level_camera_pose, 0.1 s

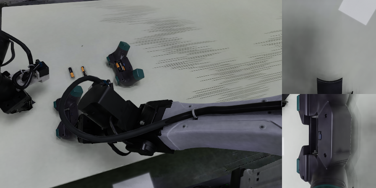R -78 501 179, -59 77 24, 81 53 26, 37. L -262 548 265, 14 98 14, 72 -1 -70, 33. Camera 562, 12 86 50, 99 -14 0
R481625295441577524581553526037 L435637316514598514572499430033

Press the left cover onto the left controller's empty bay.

R481625295441577524581553526031 L434638315513598512572499430033
